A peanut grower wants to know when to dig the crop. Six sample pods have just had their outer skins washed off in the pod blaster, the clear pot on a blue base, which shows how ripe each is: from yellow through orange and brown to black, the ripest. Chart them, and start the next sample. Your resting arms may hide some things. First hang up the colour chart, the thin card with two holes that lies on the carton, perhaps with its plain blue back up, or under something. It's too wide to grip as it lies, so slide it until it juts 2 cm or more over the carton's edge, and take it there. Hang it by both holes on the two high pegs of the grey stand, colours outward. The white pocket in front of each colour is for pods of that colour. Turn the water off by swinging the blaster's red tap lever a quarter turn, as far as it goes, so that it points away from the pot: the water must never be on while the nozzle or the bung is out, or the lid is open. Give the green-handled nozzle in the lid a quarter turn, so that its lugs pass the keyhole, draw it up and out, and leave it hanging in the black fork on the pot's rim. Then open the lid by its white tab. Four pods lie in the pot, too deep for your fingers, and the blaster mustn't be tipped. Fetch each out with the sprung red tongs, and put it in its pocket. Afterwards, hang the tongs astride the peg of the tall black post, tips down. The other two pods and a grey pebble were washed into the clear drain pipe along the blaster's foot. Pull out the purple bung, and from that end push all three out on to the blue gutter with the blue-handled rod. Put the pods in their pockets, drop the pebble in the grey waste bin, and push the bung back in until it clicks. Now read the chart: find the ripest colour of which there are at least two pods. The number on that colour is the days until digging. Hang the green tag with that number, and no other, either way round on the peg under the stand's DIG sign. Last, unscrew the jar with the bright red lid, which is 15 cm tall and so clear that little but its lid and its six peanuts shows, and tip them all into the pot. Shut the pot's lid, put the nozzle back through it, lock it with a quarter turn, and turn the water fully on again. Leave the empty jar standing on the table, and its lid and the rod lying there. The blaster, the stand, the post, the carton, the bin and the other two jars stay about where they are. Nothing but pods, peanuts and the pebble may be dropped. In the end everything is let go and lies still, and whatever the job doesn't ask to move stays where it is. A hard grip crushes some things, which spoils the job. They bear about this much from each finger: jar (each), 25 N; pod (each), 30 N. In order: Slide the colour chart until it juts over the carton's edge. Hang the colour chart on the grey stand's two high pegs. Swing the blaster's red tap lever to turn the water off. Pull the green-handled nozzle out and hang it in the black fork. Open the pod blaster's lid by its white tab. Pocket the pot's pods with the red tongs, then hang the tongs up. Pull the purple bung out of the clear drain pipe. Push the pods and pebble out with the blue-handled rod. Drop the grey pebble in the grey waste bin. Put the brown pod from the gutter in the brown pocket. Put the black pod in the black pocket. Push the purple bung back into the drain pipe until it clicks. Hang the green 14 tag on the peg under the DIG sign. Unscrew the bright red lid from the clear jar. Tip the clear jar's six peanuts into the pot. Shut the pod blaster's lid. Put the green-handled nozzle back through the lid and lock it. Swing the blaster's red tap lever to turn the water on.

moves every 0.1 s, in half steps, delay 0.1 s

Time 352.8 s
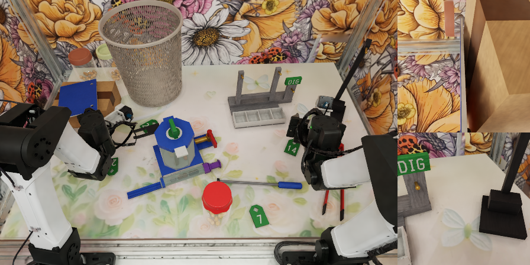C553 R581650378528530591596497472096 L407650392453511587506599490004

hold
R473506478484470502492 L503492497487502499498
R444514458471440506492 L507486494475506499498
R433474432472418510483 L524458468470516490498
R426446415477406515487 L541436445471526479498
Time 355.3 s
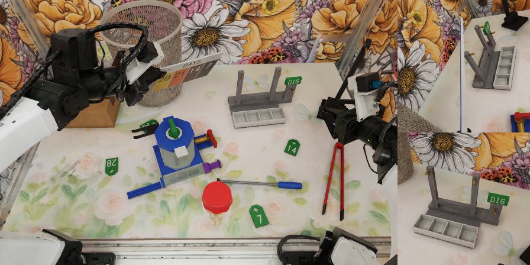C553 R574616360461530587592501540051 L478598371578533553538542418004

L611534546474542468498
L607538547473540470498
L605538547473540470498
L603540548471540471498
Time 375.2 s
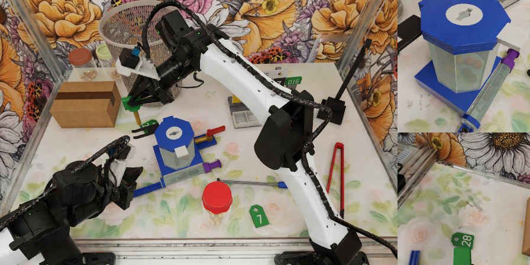C553 R453612363417547469464498593011 L458642333552546572582499442000

R499500490493500496490
R499500490495500495490
R497502490495500497490
R498508492495500497490
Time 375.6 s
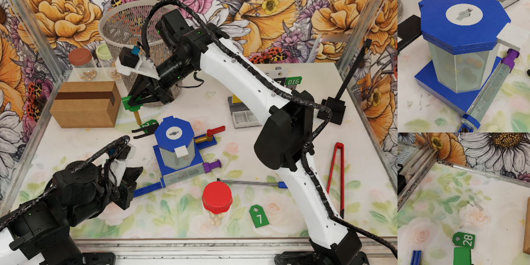C553 R453611363417547470465499594011 L458642333552546572582499442000

R496508495
R499508498
R501506502
R501506502
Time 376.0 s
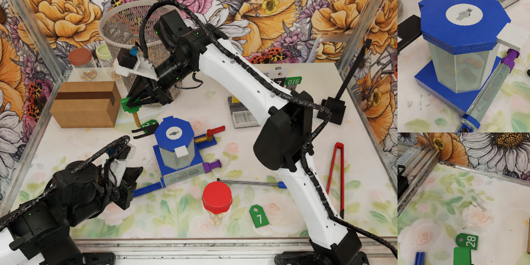C553 R452612362418547469465501594011 L458642333552546572582499442000

R501506502
R501506502
R501504502
hold
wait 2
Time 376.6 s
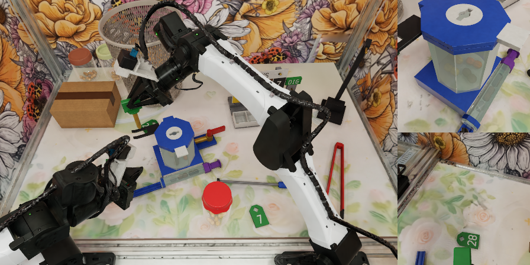C553 R452612362418548468465502594011 L458642333552546572582499442000

hold
R499504502
R497510505505500503490
R499518502
R500516500504498501490
R501486498508498506490
R503462495508498508490
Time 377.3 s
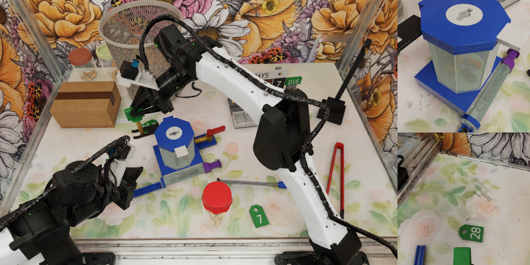C553 R452621362420550467465506594011 L458642333552546572582499442000

R501468496509498510490
R501472498511498509490
R501478498509498510490
R501472496512498511490
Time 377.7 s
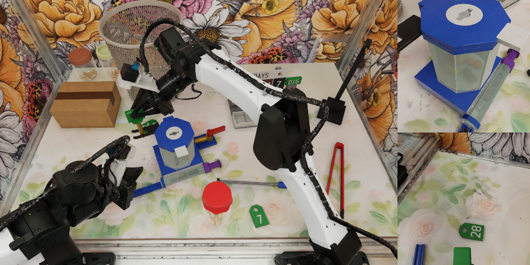C553 R452623362420550467465507594011 L458642333552546572582499442000

R502470493511498509490
R506466490509498510490
R504452493512498511490
R504446493512498511490
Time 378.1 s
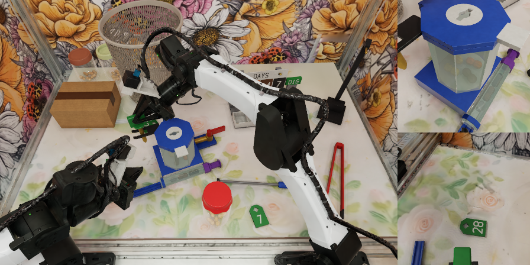C553 R452628362421550466465508593011 L458642333552546572582499442000

R504442493512498511490
R504442493512498511490
R504442493512498511490
R504442493512498511490
R504446493511498509490
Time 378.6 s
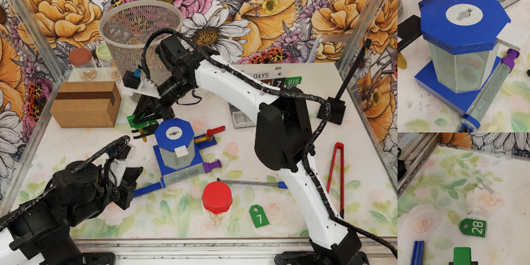C553 R452627362420550467465507594011 L458642333552546572582499442000

R502462493507498509490
R499486496
R498506499
R498514501
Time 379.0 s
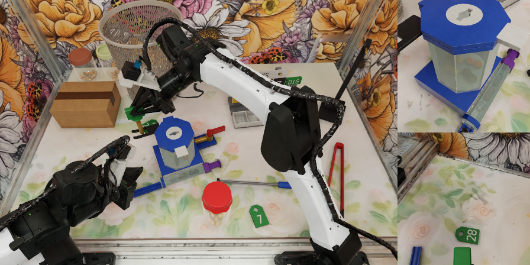C553 R453619362418548469465500594011 L458642333552546572582499442000

R498512499
R498510499
R498510501
R498510501
